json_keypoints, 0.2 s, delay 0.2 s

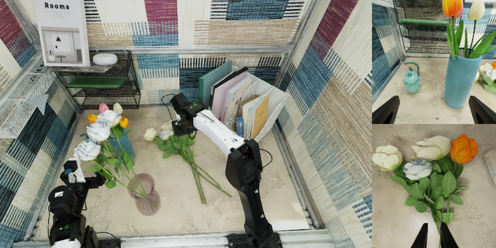R 438 -38 159, 36 17 -92, 29 -95 -6, 19. L 265 324 197, 100 1 -10, 1 -100 1, 92. Camera -109 -34 886, 63 -3 -78, -4 -100 0
{"right": {"points": [394.5, -58.1, 268.9, 432.0, -18.8, 160.1, 443.6, -56.3, 157.7]}, "left": {"points": [145.9, 322.8, 208.2, 266.1, 268.0, 196.9, 264.7, 380.4, 196.3]}}

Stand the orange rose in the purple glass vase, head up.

{"right": {"points": [422.5, -70.2, 243.8, 452.1, -41.6, 129.3, 460.5, -80.2, 128.7]}, "left": {"points": [146.0, 322.9, 208.3, 266.1, 268.0, 197.0, 264.7, 380.4, 196.5]}}
